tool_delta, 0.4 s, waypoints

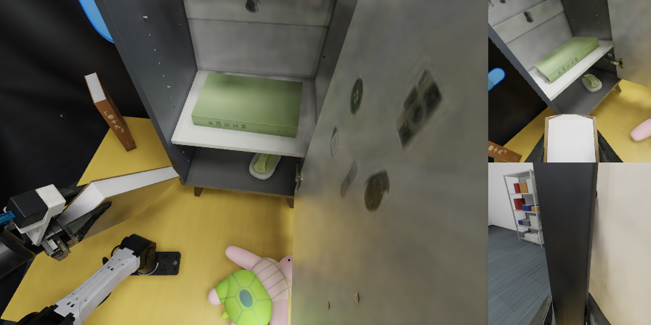R 147 346 16, -90 1 -44, -44 0 90, 28. L -252 375 180, 65 23 73, 64 36 -68, 37. Camera 834, -1 84 55, 100 2 0

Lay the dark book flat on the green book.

R497498501499500499472 L601494496472546519494
